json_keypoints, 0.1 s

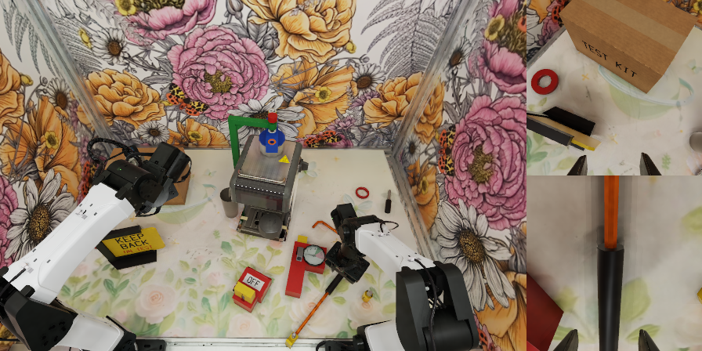R 201 -266 51, -4 1 -100, -66 -75 2, 43. L 318 241 279, 54 39 -74, 57 -82 -1, 39. Camera -124 -52 883, 64 1 -77, 1 -100 -1
{"right": {"points": [205.1, -267.2, 170.9, 221.5, -242.7, 50.3, 179.5, -289.9, 51.6]}, "left": {"points": [252.4, 195.1, 368.2, 334.5, 217.2, 278.5, 300.9, 265.7, 279.1]}}

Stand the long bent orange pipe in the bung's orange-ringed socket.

{"right": {"points": [203.3, -267.0, 153.0, 219.9, -242.7, 32.6, 178.5, -289.5, 33.6]}, "left": {"points": [252.4, 195.1, 368.2, 334.8, 216.7, 278.5, 300.6, 266.1, 279.1]}}
